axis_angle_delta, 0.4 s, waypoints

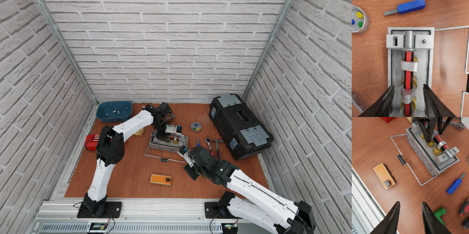R 174 -119 147, 42 45 -79, 74 -67 0, 39. L 371 -18 93, -2 -35 -94, -98 19 -5, 46. Camera -123 -59 886, 64 0 -77, 0 -100 1

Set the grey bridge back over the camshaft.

right position: 0.0 0.0 0.0; rotation: 0.51 0.57 0.64 0.1; gripper: 4.0
left position: 0.8 0.0 5.1; rotation: -0.63 -0.70 0.33 7.1; gripper: 4.6
